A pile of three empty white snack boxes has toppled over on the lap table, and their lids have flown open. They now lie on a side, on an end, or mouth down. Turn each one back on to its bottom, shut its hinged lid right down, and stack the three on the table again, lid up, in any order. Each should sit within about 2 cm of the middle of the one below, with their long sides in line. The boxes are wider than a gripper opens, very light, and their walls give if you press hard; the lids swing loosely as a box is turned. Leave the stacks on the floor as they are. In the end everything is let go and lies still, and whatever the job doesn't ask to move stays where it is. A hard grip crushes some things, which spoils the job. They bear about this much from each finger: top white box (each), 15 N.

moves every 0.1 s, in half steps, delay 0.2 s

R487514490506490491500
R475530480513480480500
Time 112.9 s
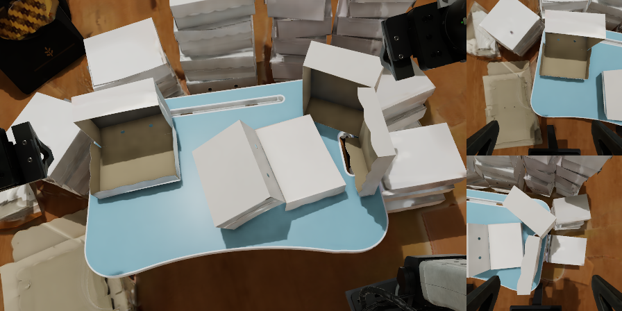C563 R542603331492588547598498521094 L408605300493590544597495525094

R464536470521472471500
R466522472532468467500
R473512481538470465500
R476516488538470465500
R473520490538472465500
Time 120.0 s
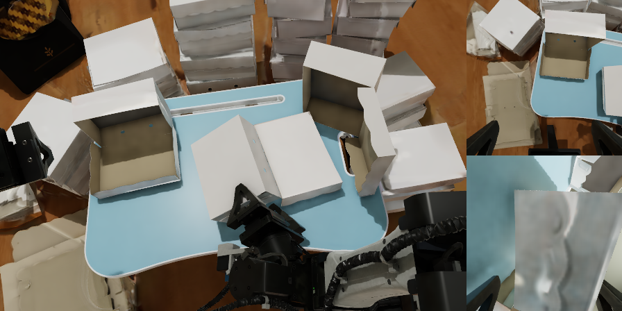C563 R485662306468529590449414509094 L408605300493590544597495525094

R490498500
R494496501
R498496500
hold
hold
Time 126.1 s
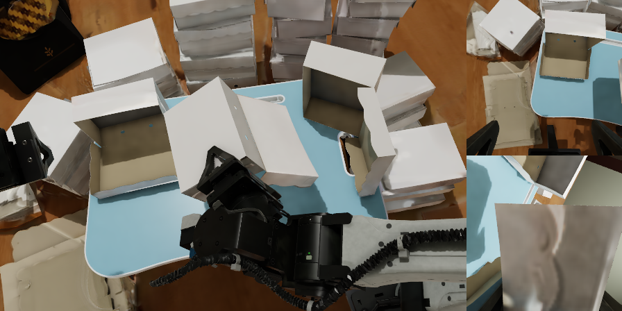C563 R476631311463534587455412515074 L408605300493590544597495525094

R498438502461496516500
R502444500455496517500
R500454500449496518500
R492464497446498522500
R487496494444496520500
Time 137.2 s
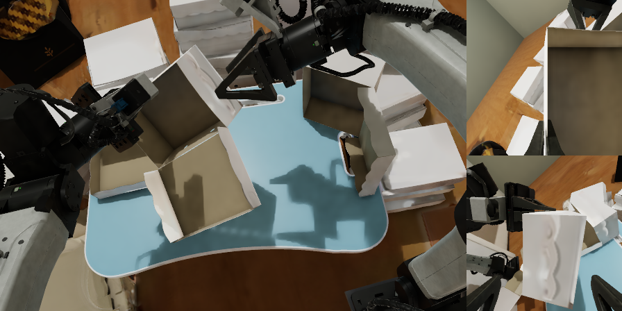C563 R478608329408536487510556582092 L451611336555528579551563442003

R521458432500496498483
R509444416506498499483
R499440405512498498490
R487468401507500491483
R478496409504502485483
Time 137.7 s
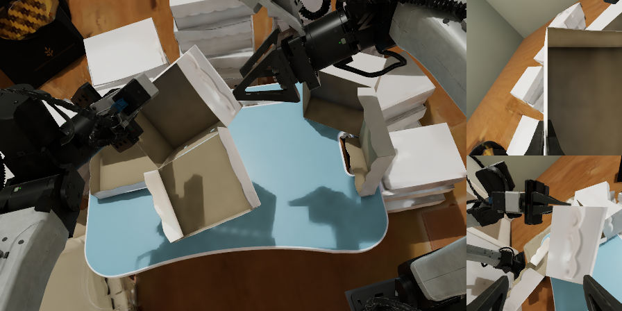C563 R483601320408537486509554584076 L451611336555528579551563442003

R474516421503506480491
R470528433508512477481 L510516500489502502500
R467534440510518477482 L520530501481502507500
R466538446512522478490 L528544500472502510500
R464544458511528480481 L531556497464502511500
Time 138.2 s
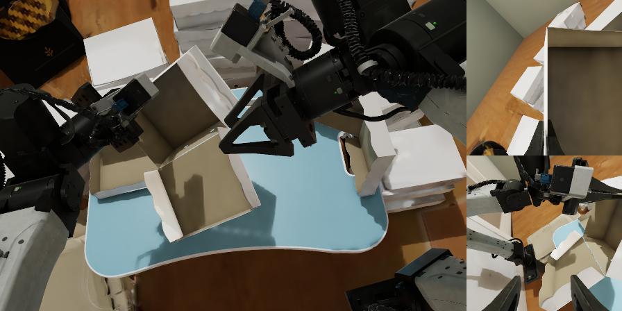C563 R479598298412545484508548588046 L451612336555529579550563441003

R461548465511532480482 L527564494460500510500
R460552471509536481491 L525568494460500512500
R463554478509542483486 L526568490460500512500
R467554481508546487486 L526568490460500512500
R468552483508548489493 L524566488458500512500
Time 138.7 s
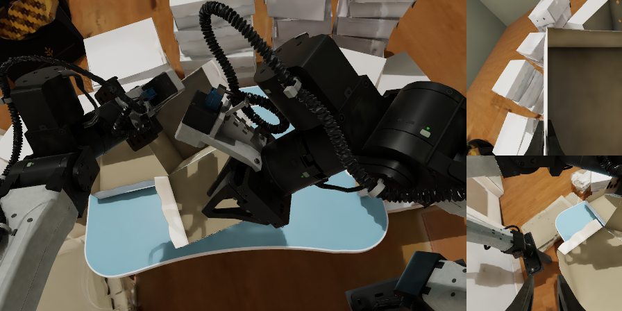C563 R472609279421560490520541589017 L458620338554547570544555429003

R474552484509550491500 L524564488457500514500
R480552487509552493500 L525564486457502514500
R486554488509554495500 L527564484457502514500
R489528506508546501500 L517552480468500509500
R495528507512546504500 L516552478468500509500
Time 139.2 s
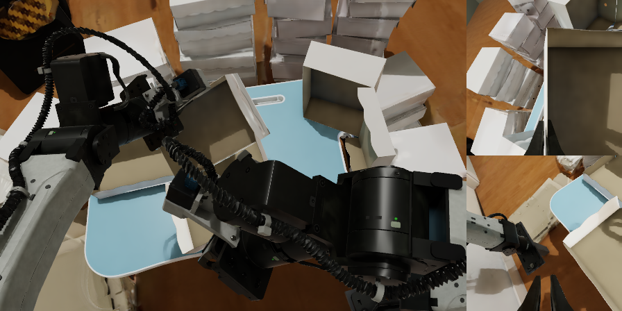C563 R470624267431572502537533586010 L464630339551564558539543419003

R502536502514548504500 L517552480466500511500
R509556483514546500500 L525556484462502510500
R506538499510540504500 L519546483468502507500
R510536512513546506500 L518550476464500509500
R520544511517548505500 L520552477462500510500
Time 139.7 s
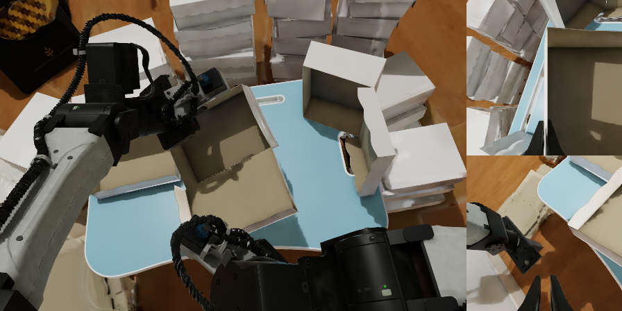C563 R473633260436576514550527582010 L468637339547574548536534413003

R531560497522546501500 L527556480460500510500
R543566507526548502500 L530564474454500511500
R557562523532550503500 L527568470449498512500
R558552533532548505500 L523560471453496513500
R562540546537546510500 L519562467453496513500
